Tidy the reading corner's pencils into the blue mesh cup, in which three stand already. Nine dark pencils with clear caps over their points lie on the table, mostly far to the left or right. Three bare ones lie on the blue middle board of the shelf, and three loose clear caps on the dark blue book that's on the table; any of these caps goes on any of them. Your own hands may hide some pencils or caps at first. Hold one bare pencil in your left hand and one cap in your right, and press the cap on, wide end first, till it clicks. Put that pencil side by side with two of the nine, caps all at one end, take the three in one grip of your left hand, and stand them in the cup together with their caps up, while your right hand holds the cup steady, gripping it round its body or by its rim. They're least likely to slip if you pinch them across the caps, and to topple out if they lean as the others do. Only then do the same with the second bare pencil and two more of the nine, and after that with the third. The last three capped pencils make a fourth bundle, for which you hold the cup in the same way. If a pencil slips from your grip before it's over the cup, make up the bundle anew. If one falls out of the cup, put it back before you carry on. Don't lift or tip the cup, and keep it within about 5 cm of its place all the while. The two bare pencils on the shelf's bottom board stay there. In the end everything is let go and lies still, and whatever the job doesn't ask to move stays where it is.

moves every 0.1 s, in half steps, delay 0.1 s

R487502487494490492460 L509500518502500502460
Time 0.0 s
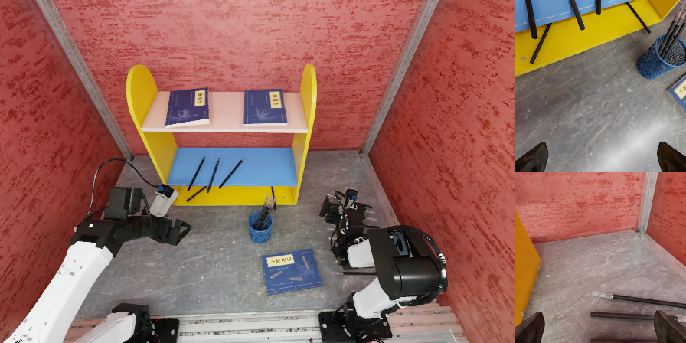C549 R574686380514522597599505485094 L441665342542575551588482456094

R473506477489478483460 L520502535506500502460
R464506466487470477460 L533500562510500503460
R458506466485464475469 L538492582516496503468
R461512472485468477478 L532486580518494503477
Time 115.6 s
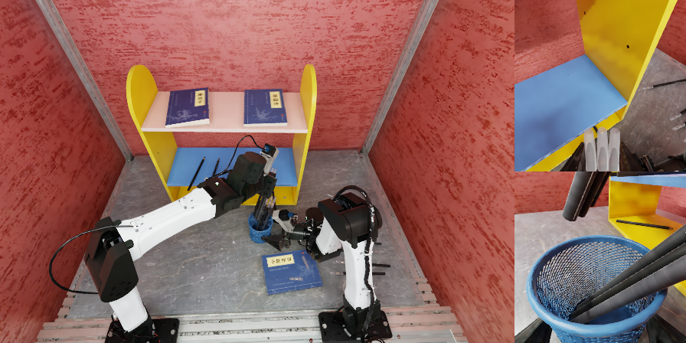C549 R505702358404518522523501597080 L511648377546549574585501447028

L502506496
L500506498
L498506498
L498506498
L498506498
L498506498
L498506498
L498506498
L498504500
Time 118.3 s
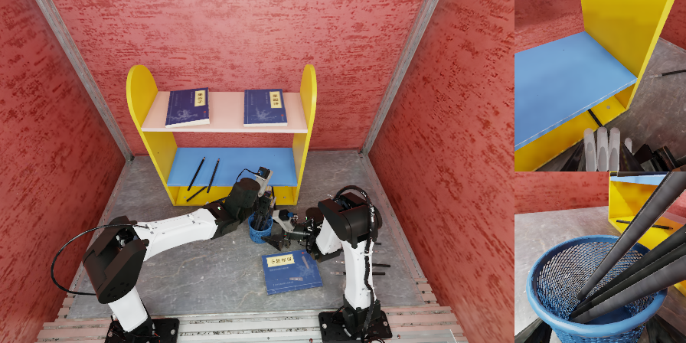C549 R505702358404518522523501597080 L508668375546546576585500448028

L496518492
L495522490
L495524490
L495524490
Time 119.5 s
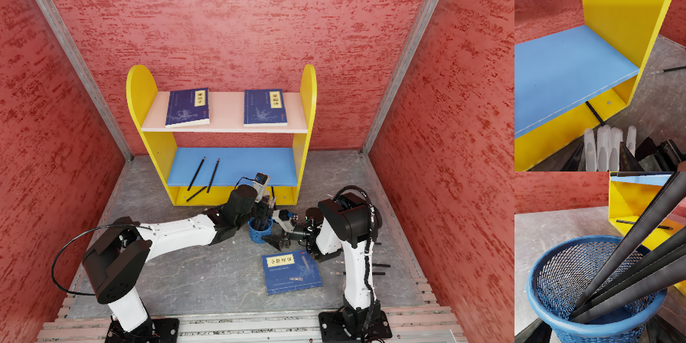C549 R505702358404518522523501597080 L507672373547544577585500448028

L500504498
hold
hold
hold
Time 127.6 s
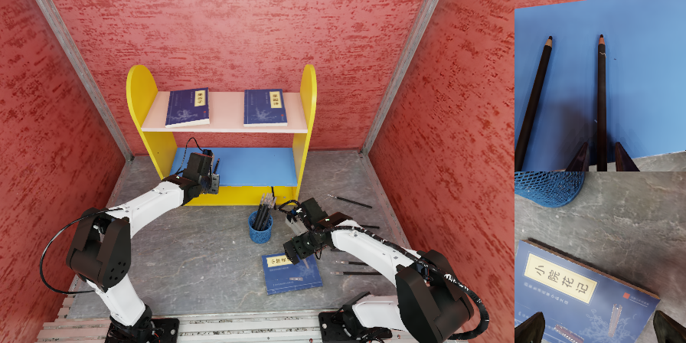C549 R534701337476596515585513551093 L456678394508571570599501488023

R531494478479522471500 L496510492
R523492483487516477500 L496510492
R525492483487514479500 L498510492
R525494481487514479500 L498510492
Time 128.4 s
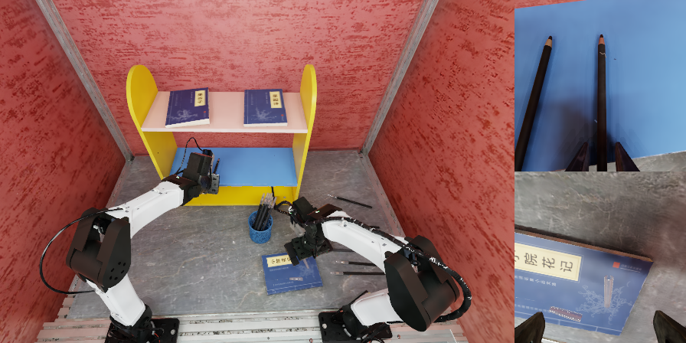C549 R538702332494600502593505537093 L456678394508571570599500488023

R516490491497506488500 L498506496
R514490495499504490500 L498506496
R512490497498502492500 L498506496
R510490499500500492500 L498506496
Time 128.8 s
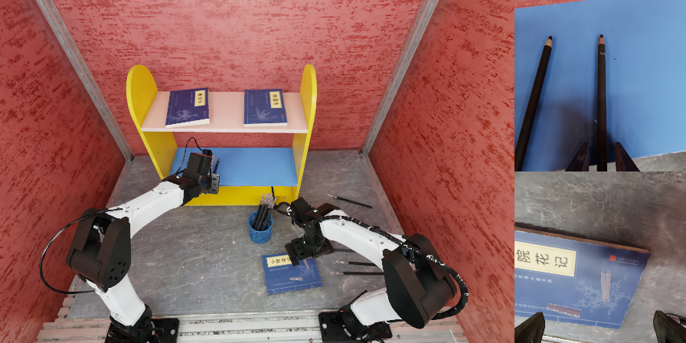C549 R539702331498600499594503534093 L456678394508571570599500488023

R508492498 L498506496
R506496498 L498506496
R504498498 L498506496
L498506496
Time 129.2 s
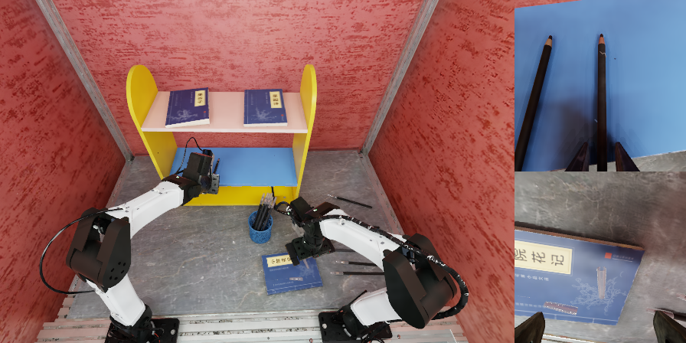C549 R540701331501600499594500534093 L456678394508571570599501488023

L498506496
L498506496
L498506496
L498506496
L498506496
R498498502500500502460 L498506496498500502477
R498498502500500502460 L498506496498500502477
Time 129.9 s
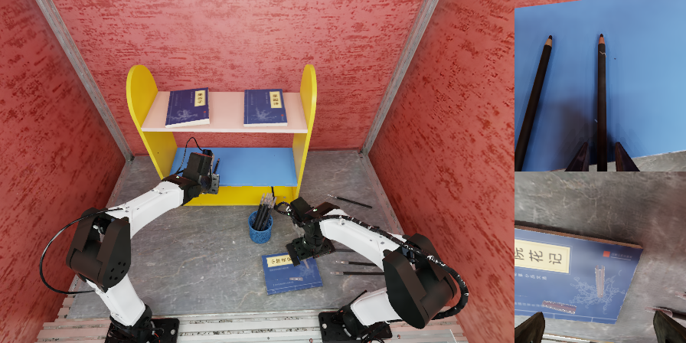C549 R541701330501600499594499534084 L456678394507571570599501489016

R498498502500500502460 L504506496498502500492
R500500500500500502469 L506506496498502500494
R500500498500500502479 L506506496498502500494
R500500498500500502494 L506506496498502500494
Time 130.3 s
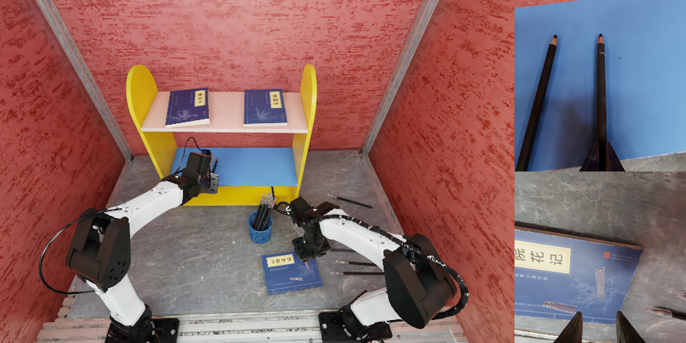C549 R540701331501600500594499534027 L455678394507571570599501489007

L506506496
L506506496
R502502498 L506506496
R502502496 L506498492500502500494
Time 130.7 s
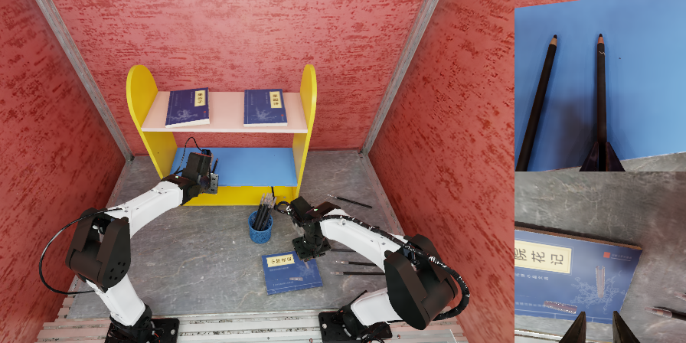C549 R540700331501600500594499534024 L455678394507571570599501489007

R500502496 L507490490504502498494
R502518496 L505478486504504498494
R502534496 L503468482506506498494
R504550496498498500500 L503458472506510498494
R502558502500496500500 L506450462506514498494
R498554506 L508448456508518498494
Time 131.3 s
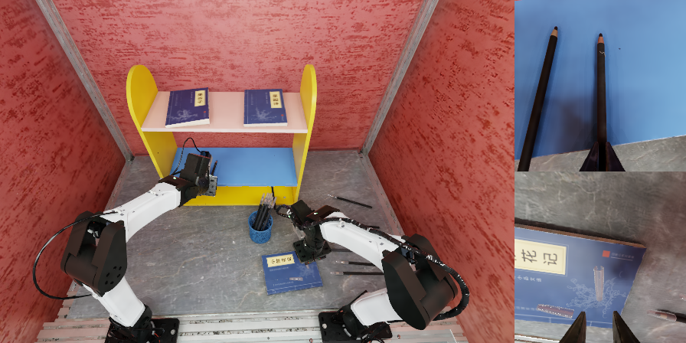C549 R541704329501600499594499534024 L454678390507573568599502487007

R495548510 L510448454510520497494
R493540512 L512446453512522497494
R495538510 L515442451514524495494
R498528506 L517440443516526495494
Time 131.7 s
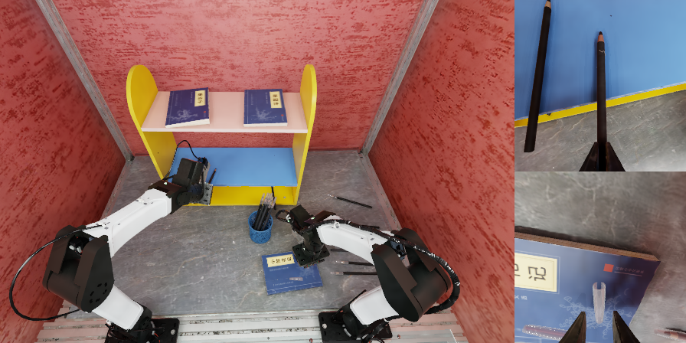C549 R541710330501600499594499535024 L453677379511577562598502480007

R498520504 L517438437518528493494
R498514504 L518438459520524493494
R500512502 L520434459522526491494
R502512500 L522430457524526491494
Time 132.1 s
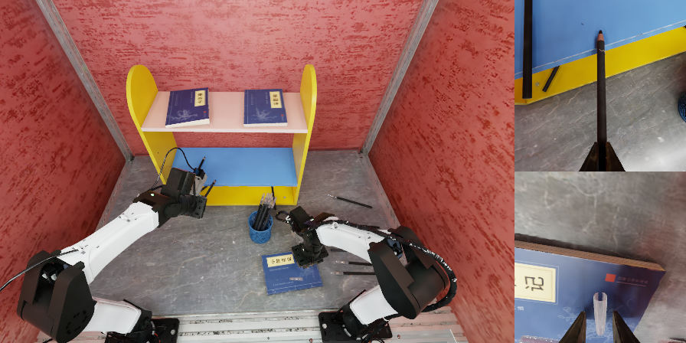C549 R541712330500600501594499535024 L451676366517580557595501470007

R502512498 L522430459527526489494
R502510498 L524424457529526489494
R502508498 L524418461531528488494
R502508498 L526418469533526488494
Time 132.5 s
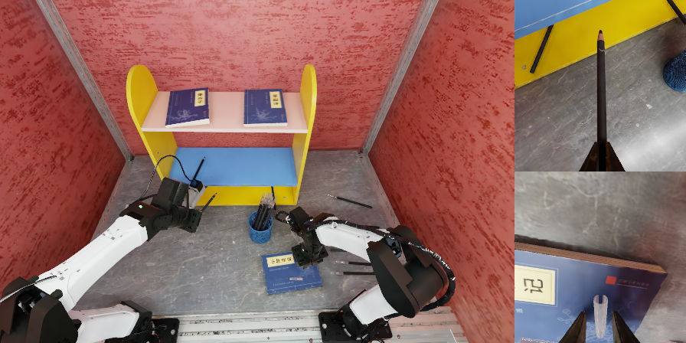C549 R541712330501600500594499535024 L451676353523583550591499459007

R502508498 L524418465533526486494
R502508498 L524420461533528488494
R502508498 L524424467531524488494
R502508498 L524424471531524488494
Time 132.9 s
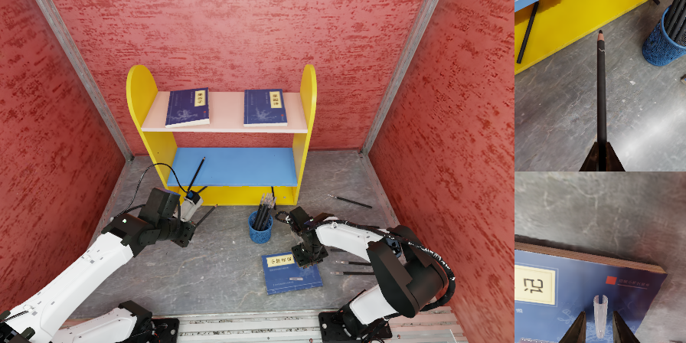C549 R541712330501600500593499536024 L451673340530583547586498449007

R502508498 L523430477531522486494
R502508498 L523434481529520485494
R502508498 L525434489531518486494
R502508498 L526436503531514486494
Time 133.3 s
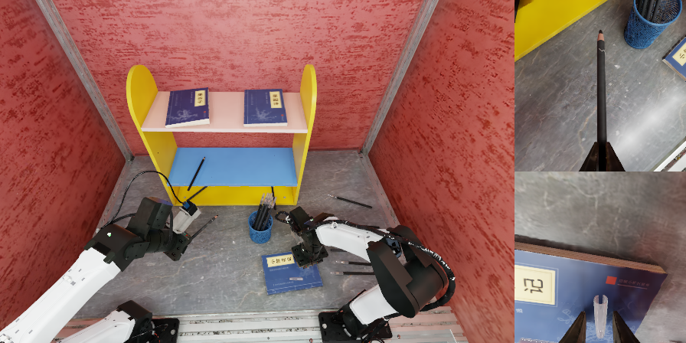C549 R541712330501600500593499536024 L450671330534584542581497441007

R502508498 L525436511533512486494
R502508498 L523438517533510486494
R502508498 L525436519533510484494
R502508498 L525436521533510484494
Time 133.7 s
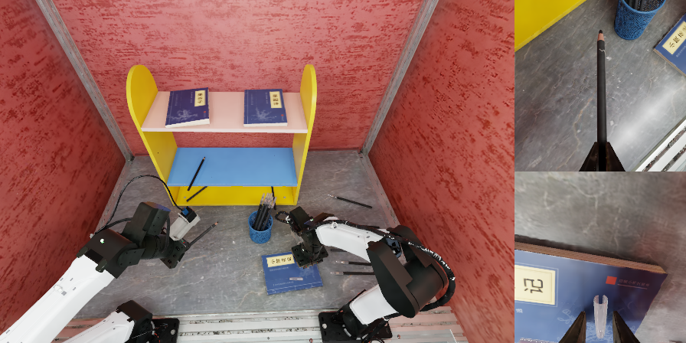C549 R541712330501600500593499536024 L450670326536585540578496438007

R502508498 L527436521533510484494
R502508498 L527436521533510484494
R502508498 L527434523535510484494
R502508498 L527434529535508482494
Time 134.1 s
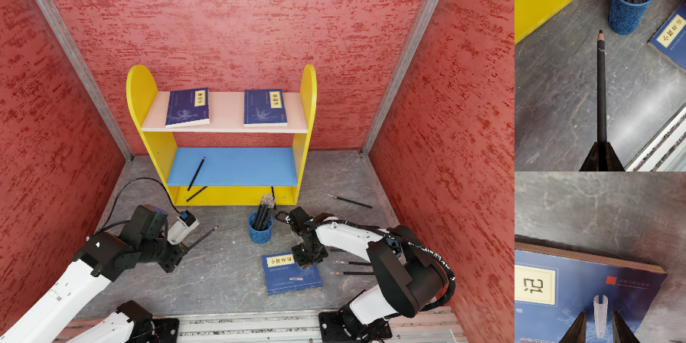C549 R541712330501600500593499536024 L450670322537585538576495436007

R502508498 L528436535535506482494
R502508498 L528436541535504482494
R502508498 L528436543535504482494
R502508498 L528436543537504482494
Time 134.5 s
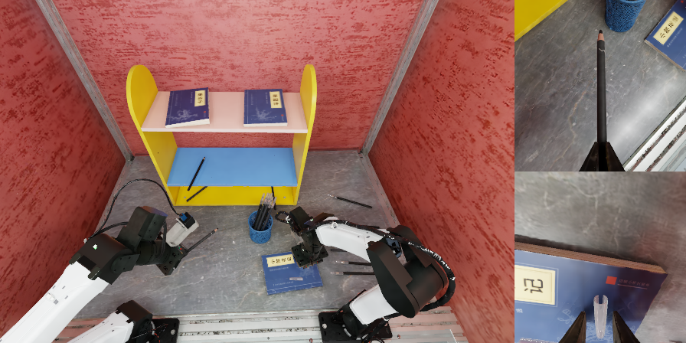C549 R541712330501600500593499536024 L450670321537585537575495435007

R502508498 L528436543537504482494
R502508498 L528438543535502482494
R502508498 L526444543531502486494
R502508498 L524452539527500487494
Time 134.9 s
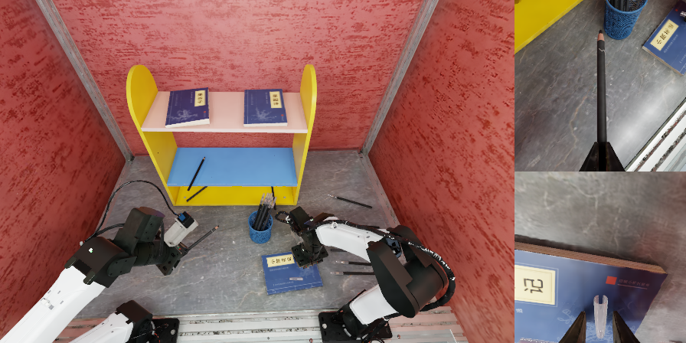C549 R541712330501600500593499536024 L450668321540583540575496434007

R502508498 L518458537523500489494
R502508498 L514464531518498491494
R502508498 L509472526514498493494
R502508498 L507482516510498495494
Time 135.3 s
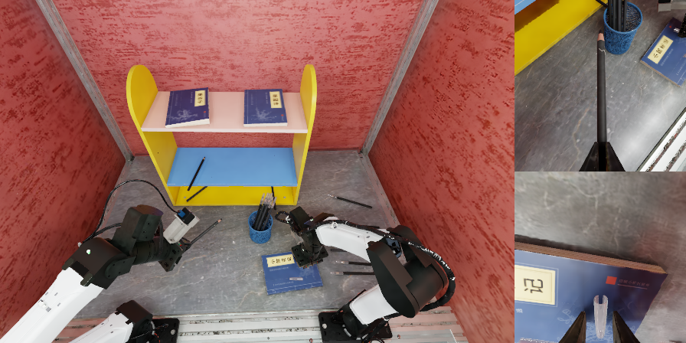C549 R541712330501600500593499536024 L453663325544577546574499432007

R502508498 L501492510506498498494
R502508498 L500498504
R502508498
R502508498
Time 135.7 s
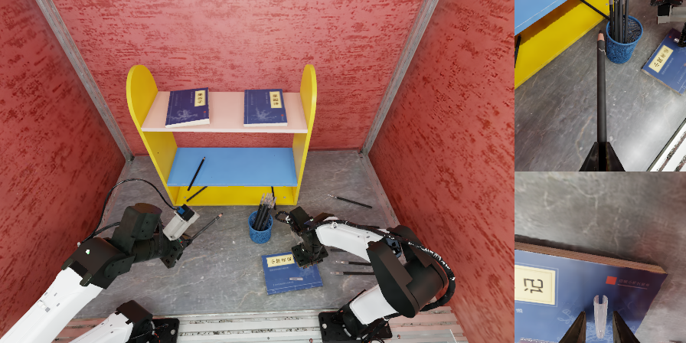C549 R541712330501600500593499536024 L454661326545574549574500433007

R502508498
R502508498
R502508498
R502508498
R502508498
R502508498
R502508498
R502508498498500500477
R502508498498500500477
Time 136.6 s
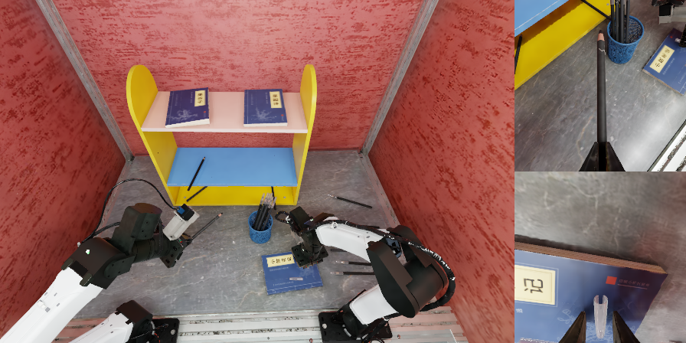C549 R541712330500600500593500536017 L454661327545574550574501433007

R502506498498500498491
R504506498498500498491
R504506496498500498491
R504486498
R504466498500496498491
R500442500508484496491
R492422508518474497491
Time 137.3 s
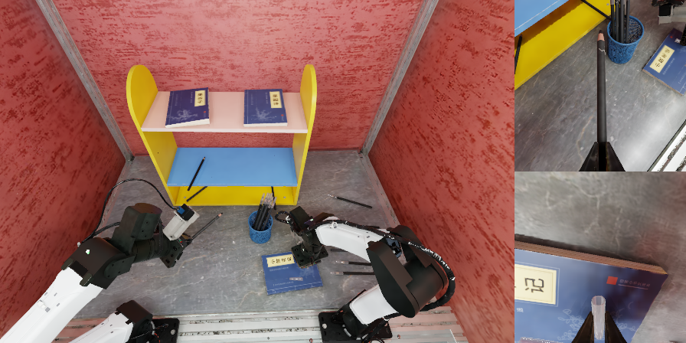C549 R541712330501600500593500537010 L454661327545574550574501433007

R481414519528464497491
R475420523530458494491
R473428525530458492491
R470428529532458492491
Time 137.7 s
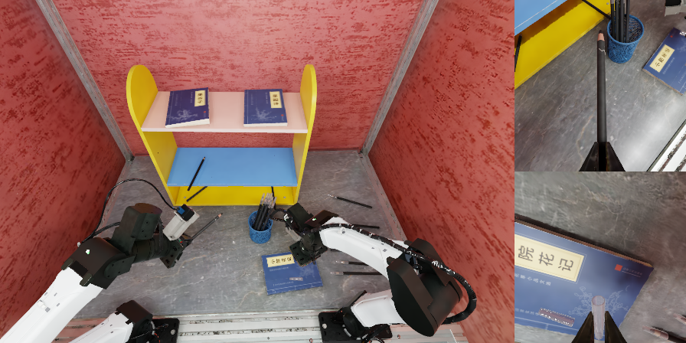C549 R537702331500599510585495552010 L453662326544575550574501433007

R466424534534456492491
R462420536536456494491
R460422538538456494491
R462424538538456496491
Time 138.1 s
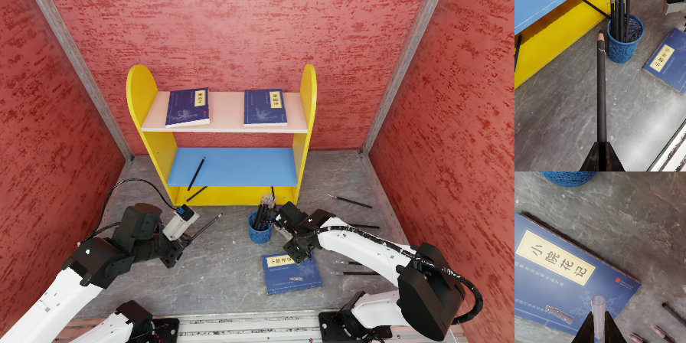C549 R532696334499598521573486567010 L453662326544575550574501433007

R456422542540456496491
R447416549542456498491
R437414553544456500491
R435416555544456502491
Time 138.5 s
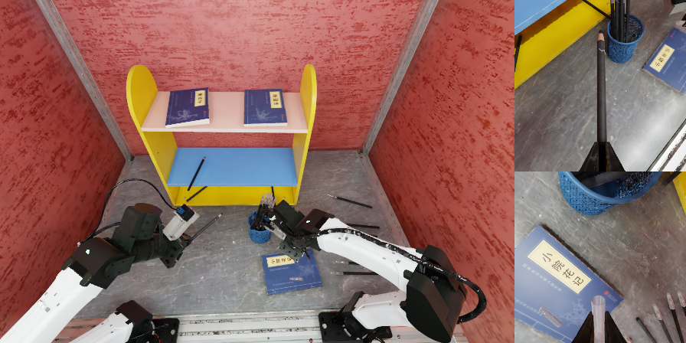C549 R527689337496595532555475580010 L453662326544575550574501433007

R435420553544456502491
R433420553542456502491
R429420552544456502491
R427416554544456504491
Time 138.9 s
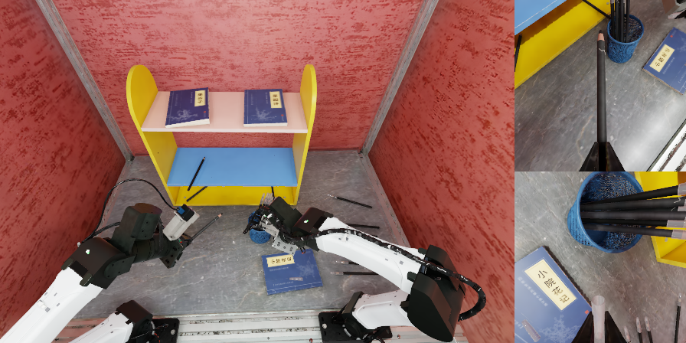C549 R519683342489589544535462586010 L453662326544575550574501433007

R425416554544454504491
R425414554544454504491
R423414552546454506491
R421414550544454506491
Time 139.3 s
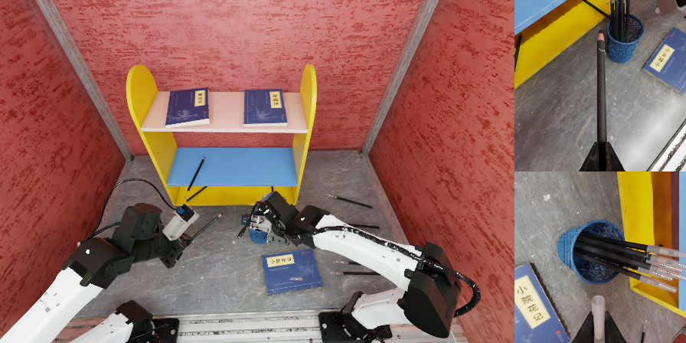C549 R510676349478582553511448585010 L453662326544575550574501433007

R417414548544452508491
R411414550544452510491
R409418549543452512491
R407420549543452512491
